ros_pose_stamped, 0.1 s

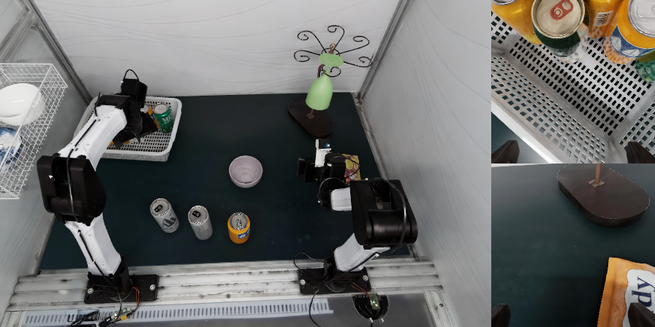R 383 -296 60, 87 8 -49, 4 -100 -8, 89. L 447 304 153, 36 31 -88, 53 -84 -7, 85. Camera -151 -40 892, 54 -2 -84, -4 -100 0
right_pose: {position: {x: 0.3833, y: -0.2962, z: 0.0598}, orientation: {x: -0.864, y: 0.000, z: -0.502, w: 0.044}}
right_gripper: {position: 0.0886}
left_pose: {position: {x: 0.4468, y: 0.3040, z: 0.1534}, orientation: {x: -0.934, y: -0.262, z: -0.222, w: 0.102}}
left_gripper: {position: 0.0850}

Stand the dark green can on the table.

right_pose: {position: {x: 0.3834, y: -0.2960, z: 0.0600}, orientation: {x: -0.863, y: 0.000, z: -0.503, w: 0.044}}
left_pose: {position: {x: 0.4743, y: 0.3276, z: 0.1595}, orientation: {x: -0.928, y: -0.275, z: -0.235, w: 0.093}}
left_gripper: {position: 0.0857}
